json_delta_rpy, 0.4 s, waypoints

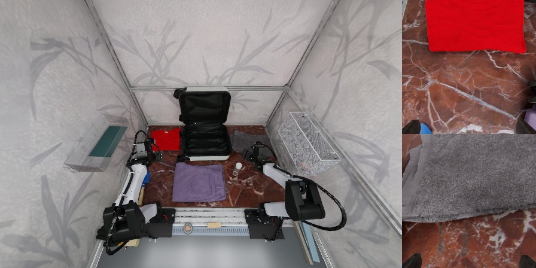R 365 -294 90, 70 -5 -71, -27 -94 -20, 86. L 319 353 164, 64 6 -76, 8 -100 -1, 82. Camera -113 46 892, 64 1 -77, 1 -100 -1

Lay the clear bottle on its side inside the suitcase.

{"right": {"position": {"x": -28.0, "y": 2.7, "z": 12.7}, "rotation": {"roll": 14.2, "pitch": 14.4, "yaw": -9.0}, "grip": 0.87}, "left": {"position": {"x": -49.1, "y": 4.4, "z": 10.8}, "rotation": {"roll": -1.2, "pitch": 17.4, "yaw": -5.6}, "grip": 0.76}}
